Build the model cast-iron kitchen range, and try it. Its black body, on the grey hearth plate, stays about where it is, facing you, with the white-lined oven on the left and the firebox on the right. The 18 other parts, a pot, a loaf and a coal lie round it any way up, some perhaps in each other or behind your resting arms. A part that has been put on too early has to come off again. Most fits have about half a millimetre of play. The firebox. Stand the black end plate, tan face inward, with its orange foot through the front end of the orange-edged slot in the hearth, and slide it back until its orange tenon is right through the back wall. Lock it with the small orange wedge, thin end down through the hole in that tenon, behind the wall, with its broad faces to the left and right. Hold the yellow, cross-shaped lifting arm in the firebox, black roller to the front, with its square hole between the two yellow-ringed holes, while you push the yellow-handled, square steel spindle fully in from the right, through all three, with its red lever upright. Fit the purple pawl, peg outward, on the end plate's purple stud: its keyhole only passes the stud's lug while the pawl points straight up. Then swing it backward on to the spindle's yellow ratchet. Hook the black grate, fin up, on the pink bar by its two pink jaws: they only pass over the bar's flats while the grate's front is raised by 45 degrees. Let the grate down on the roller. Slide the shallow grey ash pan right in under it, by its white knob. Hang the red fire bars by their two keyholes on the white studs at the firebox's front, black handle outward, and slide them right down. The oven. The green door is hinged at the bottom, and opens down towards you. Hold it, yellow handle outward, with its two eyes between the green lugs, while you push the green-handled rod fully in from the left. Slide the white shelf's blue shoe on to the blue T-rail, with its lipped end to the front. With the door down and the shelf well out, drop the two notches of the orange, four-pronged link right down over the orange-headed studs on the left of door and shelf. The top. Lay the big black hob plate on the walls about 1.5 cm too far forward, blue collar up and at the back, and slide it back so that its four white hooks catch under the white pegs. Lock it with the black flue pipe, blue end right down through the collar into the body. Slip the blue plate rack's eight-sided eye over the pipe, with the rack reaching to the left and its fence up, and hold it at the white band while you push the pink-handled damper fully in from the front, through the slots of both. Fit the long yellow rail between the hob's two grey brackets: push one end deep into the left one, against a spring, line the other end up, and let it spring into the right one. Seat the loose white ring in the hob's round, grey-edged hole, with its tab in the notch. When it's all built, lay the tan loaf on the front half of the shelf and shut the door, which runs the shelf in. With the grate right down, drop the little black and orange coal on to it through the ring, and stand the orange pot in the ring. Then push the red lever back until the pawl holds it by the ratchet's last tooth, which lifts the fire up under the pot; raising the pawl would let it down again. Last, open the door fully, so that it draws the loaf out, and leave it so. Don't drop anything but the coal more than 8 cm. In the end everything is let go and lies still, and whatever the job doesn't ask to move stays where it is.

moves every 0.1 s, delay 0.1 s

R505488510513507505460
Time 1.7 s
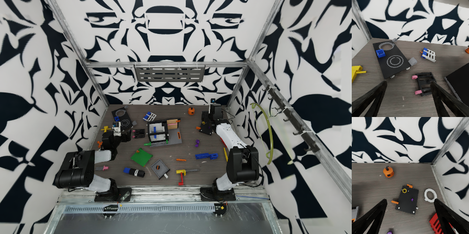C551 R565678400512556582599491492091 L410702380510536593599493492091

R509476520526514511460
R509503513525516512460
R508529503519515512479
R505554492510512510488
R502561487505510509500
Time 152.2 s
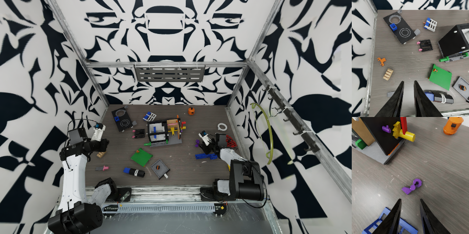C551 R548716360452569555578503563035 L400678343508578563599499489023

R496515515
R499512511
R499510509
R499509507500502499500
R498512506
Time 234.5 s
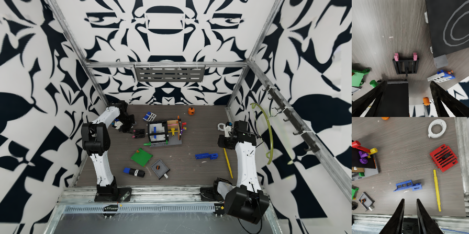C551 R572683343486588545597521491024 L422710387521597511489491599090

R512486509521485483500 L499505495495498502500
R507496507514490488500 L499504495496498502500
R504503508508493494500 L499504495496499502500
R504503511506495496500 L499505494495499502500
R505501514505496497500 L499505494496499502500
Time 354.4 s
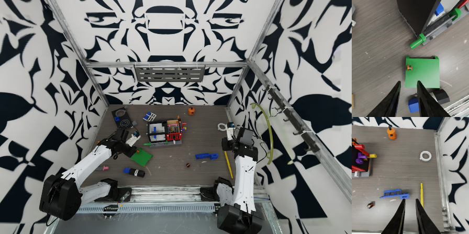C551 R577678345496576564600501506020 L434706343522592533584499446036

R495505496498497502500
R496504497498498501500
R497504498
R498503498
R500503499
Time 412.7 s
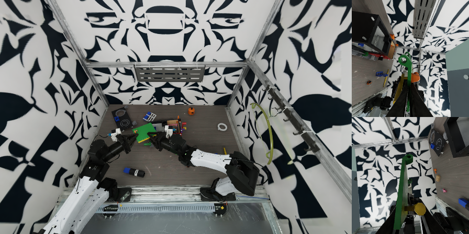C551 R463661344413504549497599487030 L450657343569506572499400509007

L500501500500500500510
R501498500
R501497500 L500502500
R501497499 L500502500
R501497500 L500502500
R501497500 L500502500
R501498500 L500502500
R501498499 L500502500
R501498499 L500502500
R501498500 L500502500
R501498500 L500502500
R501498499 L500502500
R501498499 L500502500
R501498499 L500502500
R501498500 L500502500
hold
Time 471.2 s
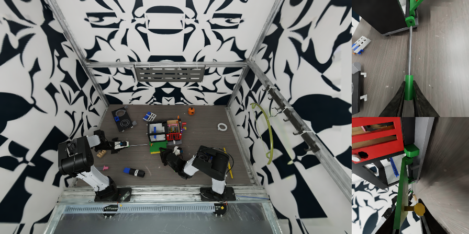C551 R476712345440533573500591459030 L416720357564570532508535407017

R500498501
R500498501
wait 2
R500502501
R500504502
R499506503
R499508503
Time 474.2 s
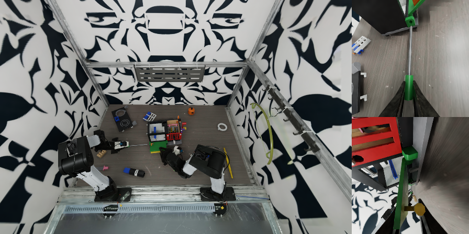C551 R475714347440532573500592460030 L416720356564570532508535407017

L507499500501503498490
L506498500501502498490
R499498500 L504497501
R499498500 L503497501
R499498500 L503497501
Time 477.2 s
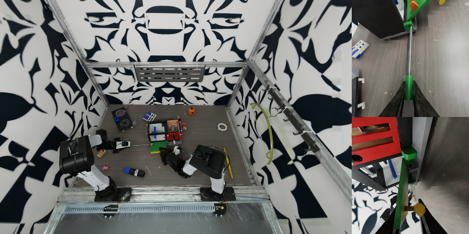C551 R475714347440533573501592460030 L419720357566569530505535406017

L504499500
L504499500
L504499499
L504500499
L504500499
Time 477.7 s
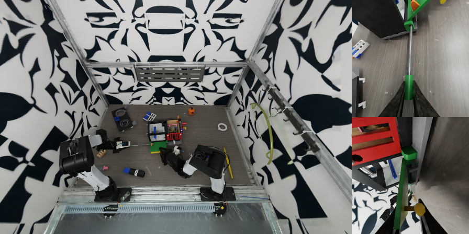C551 R475714347440533573501592460030 L419720357565569530506535407017

L505499499
L505499499
L504499497
L502500496
L501500496
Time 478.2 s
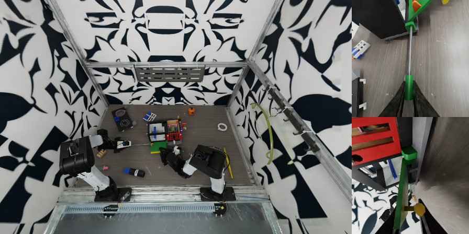C551 R475714347440533573501592460030 L420720358565569531506536407017

L501500497
L501500497
L501500497
L501500497
L501500497
L501500497
L501500497
L501500497
L501500497
L501500497
L501500497
L501500497
L501500497
L501500498
L502500498
L502500498
L502500498
L502500498
L502500498
L502500498
L501500498
L501500498
L504499500500500499490
L507498501500500498490
L509498502500499497490
L510498502499499497490
L513498503
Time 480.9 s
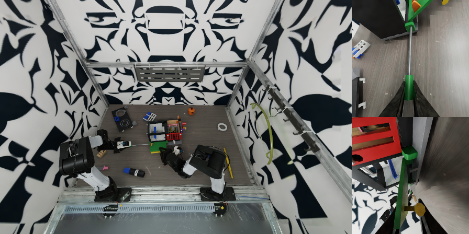C551 R475714347440532573500592460030 L420720357565569532508535407017

L515498505500500499490
L514498505
L513498505
L511500505
L511500505
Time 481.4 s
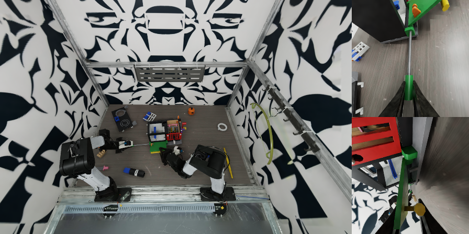C551 R475714347440532573500592460030 L424719357566568531508535407017

L511500506
L511500506
L510500506
L510500506
L510500506
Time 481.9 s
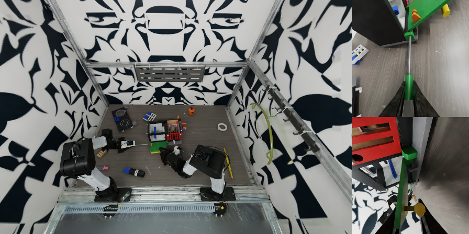C551 R475714347440532573500592460030 L427719357567568531508535406017

L510500506
L510500506
L510500506
L510500506
L510500506
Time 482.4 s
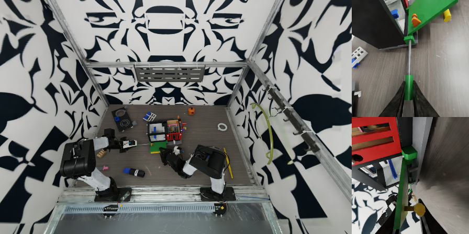C551 R475714347440532573500592460030 L430719358567568531508535406017

L511500506
L511500507
L511500507
L511500507
L510500507
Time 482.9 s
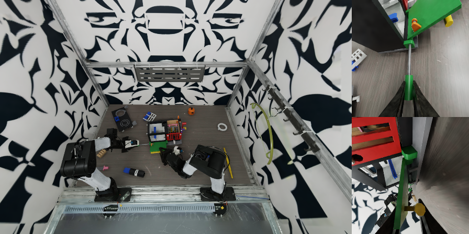C551 R475714347440532573500592460030 L434719358567568530507534406017

L510500507
L511500507
L511500507
L511499507
L511499507
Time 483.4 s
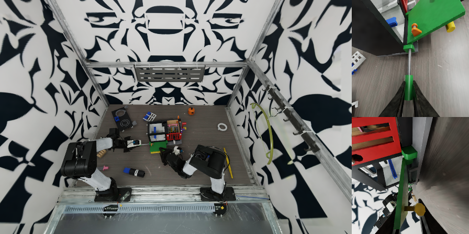C551 R475714347440532573500592460030 L437719359567568530507534406017

L510499506502498500490
L511499507
L512499507
L512499507
L512499507
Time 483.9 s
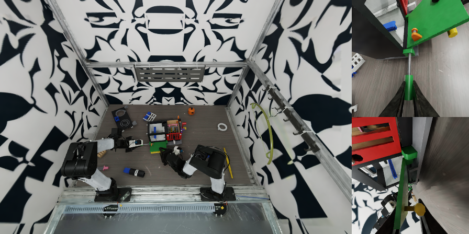C551 R475714347440532573500592460030 L440719359567568530507535406017

L512499507
L512499507
L512499506
L513499506501499499490
L513499505
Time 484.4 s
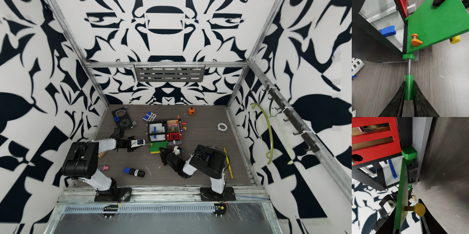C551 R475714347440532573500592460030 L443719359566568531507535407017

L514499505
L515499504501500499490
L515499503
L512499503
L510499503
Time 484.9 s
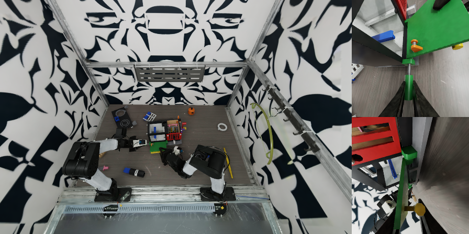C551 R475714347440532573501592460030 L446719360566569531506536407017

L509499503
L509499502
L509499502
L508499502
L508499502
L508499502
L507498500499501495508
L507497498498502493500
L508498500498501493500
L510498503498500494500
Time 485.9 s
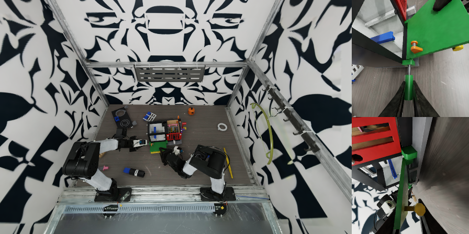C551 R475714347440532573501592460030 L446719360566568531506536407017

L513499504498500495500
L516499505499499495500
L518499504499500495500
L521499504499501495500
L521499504500501495500
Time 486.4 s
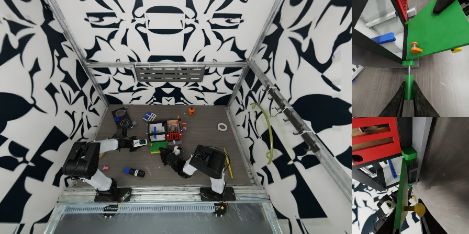C551 R475714347440533573501592460030 L447719360567568530507535406017

L524499504500502496500
L527499503501503496500
L528499503501503496500
L527499503501504496500
L527499503501504495500
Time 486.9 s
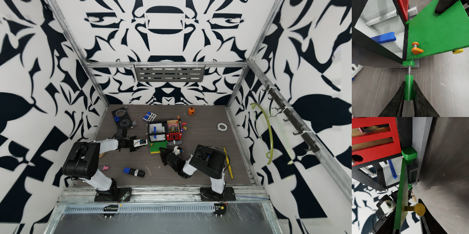C551 R476714347440533573501592460030 L447719360566569531509534406017

L527499503501504494500
L527499503501504494500
L527499503501504494500
L527499503501504494500
L527499503501504494500
L527499503501504494500
R499500500500500500514 L527499503501505494500
R499500500500500500509 L526499503501505494500
R499500500500500500508 L526498503501505494500
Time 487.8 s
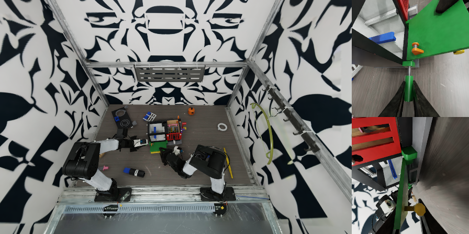C551 R475714347440532573500592460035 L447719360565569531509533406017

R501502499 L526498503502505494500
R501502499 L526498503502505494500
R501502499 L526498503502505494500
R501502499 L526498503502505494500
R501502499 L526498503502505494500
R501502499 L526498503501505494500
R501502499 L526498503502505494500
R501502499 L526498503502505494500
R501502499 L526498503501505494500
R501502499 L526498503501505494500
R501502499 L526498503502505494500
R501502499 L526498503502505494500
R501502500 L526498503502505494500
R502502500 L526498503502505494500
R502502500 L526498503502505494500
R502502500 L526498503502505494500
R502502500 L526498503502505494500
R502502500 L526498503502505494500
R501502500 L526498503502505494500
L525498503502505494500
R503502501 L525498503502505494500
R505503502499501500500 L526498503502505494500
R504502502 L525498503502505494500
R502500502 L525498503502505494500
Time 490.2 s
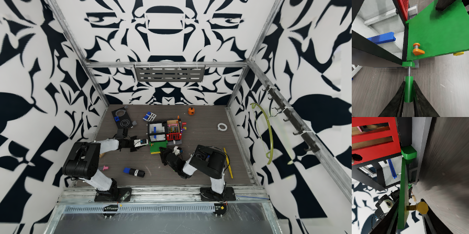C551 R475714346440533573501591460039 L447719360565569531509533406017

R501499502 L525498503502505494500
R501499502 L525498503502505494500
R501499502 L525498503502505494500
R501499502 L525498503502505494500
R500499502 L525498503502505494500
L525498503502505494500
L525498503502505494500
L525498503502505494500
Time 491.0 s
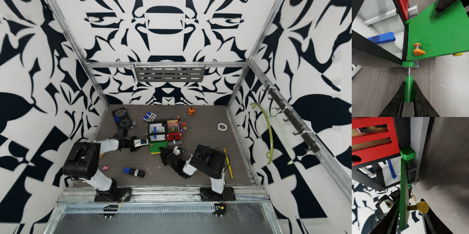C551 R476714346440533573501591459039 L447719360565569531509533406017

L525498503502505494500
R500499501501501500462 L525498503502505494500
R500499501501501500462 L525498503502505494500
R500498501501501500471 L525498503502505494500
R500498501501501500471 L525498503502505494500
R500498501501501500471 L525498503502505494500
R500498501 L525498503502505494500
R500498501 L525498503502505494500
R500498501 L525498503502505494500
R500498501 L525498503502505494500
R500499501 L525498503502505494500
R501499502 L525498503502505494500
R501499502 L525498503502505494500
R501499502 L525498503502505494500
L525498503502505494500
R500499502 L525498503502505494500
R500499501 L525498503502505494500
R500498501 L525498503502505494500
R500499502 L525498503502505494500
R501499502 L525498503502505494500
R500498502 L525498503502505494500
L525498503502505494500
L525498503502505494500
L525498503502505494500
L525498503502505494500
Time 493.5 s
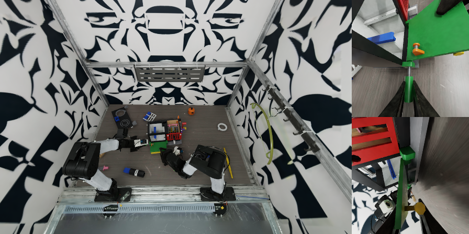C551 R476715346440533573501591459030 L447719360565569531509533406017

L525498503502505494514
L525498503502505494507
L519499506502503495500
L508501510501498497500
L506501508
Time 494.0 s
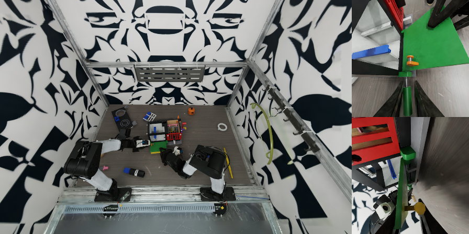C551 R476714346441533573501591459030 L453719359570566527504534406025

L503500507
L498500508501497501500
L498500508502498502500
L498500508503498502500
L498500508503498502500
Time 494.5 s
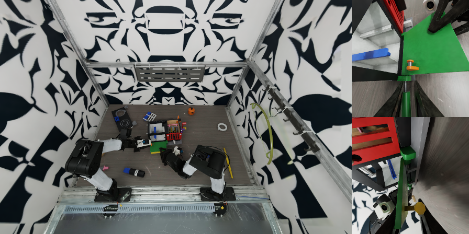C551 R476714346441533573501591459030 L454719358572565526506532405025

L498500508503498502500
L498500508503499502500
L498500508503499502500
L498500508504499502500
L498500508504499502500
L492502508504498504500
L488504508503497506500
L487504508503497506500
L484504509504496507500
L481504510504495508500
L481504509503495508500
L479503510503495508500
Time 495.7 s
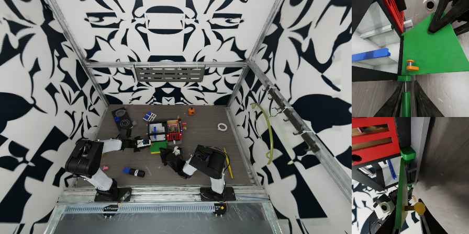C551 R476714346441533573501591459030 L454719358572564526506532405025

L477503510504494509500
L477503511503493509500
L475503511503492509500
L472503512503491510500
L472502512503491510500
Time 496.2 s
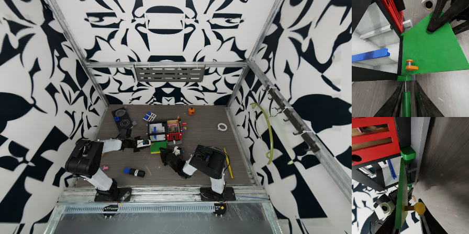C551 R476714346440533573501591459030 L454719358572564526504533406025

L473503512503491510500
L474503512503491510500
L475503513504492510500
L475503513504492510500
L475503512504492510500
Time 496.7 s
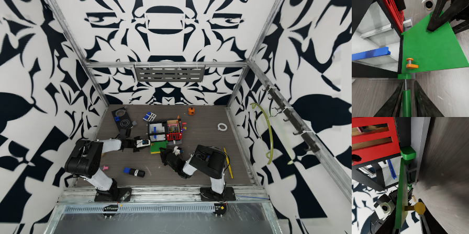C551 R476714346440533573501591459030 L453718358572565526505532405025

L478503512503492509500
L485501511504495508500
L493499510505498506500
L497497509506499503500
L499495509505500501500
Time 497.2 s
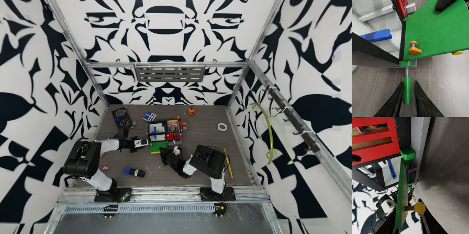C551 R476714346440533573501591459030 L447721359564571529509530405025

L501494508505500500500
L502494507504500499500
L502495506504500499500
L502496504
L502498502
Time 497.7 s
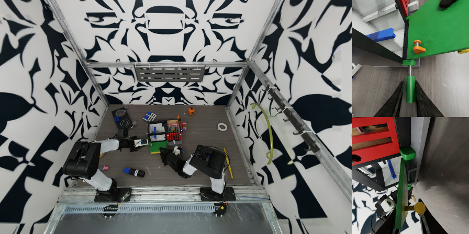C551 R476714346440533573501591459030 L447720361563571532509534406025

L502498501
L502498501
L502498501
L502498501
L501499501
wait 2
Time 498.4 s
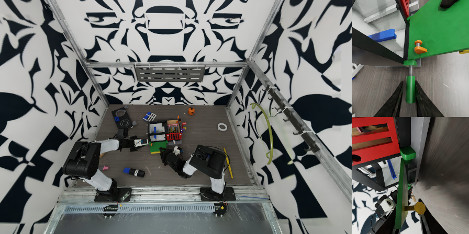C551 R476714346440533573501591459030 L447720361563570533509535407025

hold
hold
hold
L501499500500500499475
L501499500500500499475
L501498502500500499484
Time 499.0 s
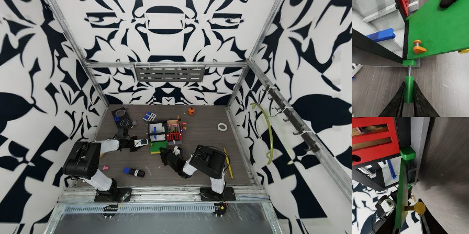C551 R476715346440533573501591459030 L447720361563570532509535407017

L501498502500500499484
L501498502500500499484
L501498502
L501498502
L501498502
L501498502
L501498502
L501498502
L502498502
L502498502
L501498502
L501498502
L503503497506501498490
L506509492512502496490
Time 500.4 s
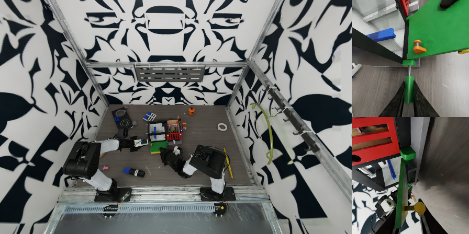C551 R476715346440533573501591459030 L447720360563570532510534406017

L505508494514501497490
L502506496512499499490
L498502500508498501490
L497499504506497501490
L498495506502498500490
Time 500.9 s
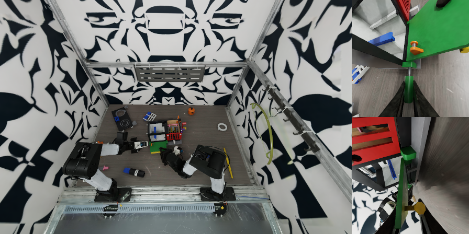C551 R476714347440533573501591460030 L448721361566563540511545411017

L500492507500498498490
L504490506500500497490
L508488504502502496490
L509489501506504496490
L511489498509505495490
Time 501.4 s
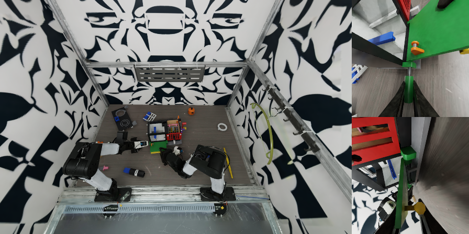C551 R476714347440533573501591459030 L448721361566564539512542410017

L511493495508505496490
L511496491506506496490
L509499490500505497490
L507502488496505498490
L506503487494504498490
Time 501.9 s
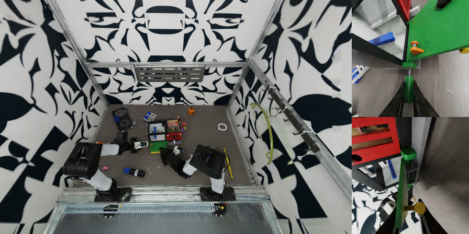C551 R476714347440533573501592460030 L448721361566563540512545411017

L505502490495504498490
L504500493497503498490
L504499496499502498490
L503498498
L503498498
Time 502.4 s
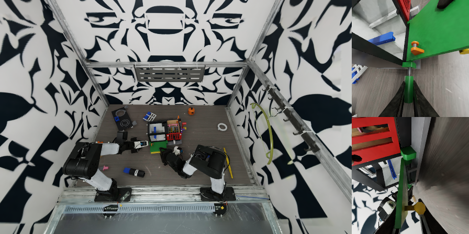C551 R476714347440533573501591459030 L448721361566564539512542410017

L503498498
L504498498
L504498498
L503498498
L503498498
L503498498
L503498498
L505496501503500499508
L507494504505499500500
L510494504505499500500
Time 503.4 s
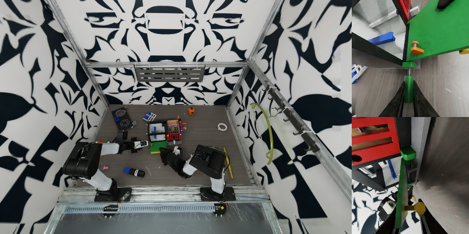C551 R476714347440533573501591459030 L448721361566564538511542410017

L513494504505499500500
L514495503504499499500
L516495502503499499500
L514495502503500499500
L514495501503500499500
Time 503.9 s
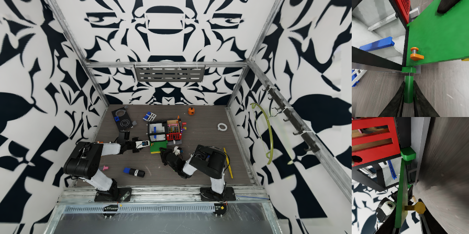C551 R476714347441533573501591459030 L450720361566564539511543410017

L515495501503501499500
L516495501503501498500
L515495501503501498500
L515495501504502498500
L514495501504502499500
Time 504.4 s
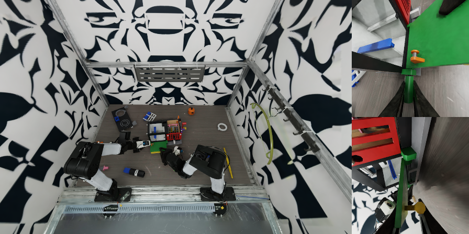C551 R476714347441533573501592460030 L451720361566564539512542410017

L514495501504502499500
L514495501504502499500
L514495501504502499500
L514495501504502499500
L514495501504502499500
L510496500503501499500
L507497500502501499500
L505498500501501499500
L502499500500500499500
L500501500499500499500
L500501500
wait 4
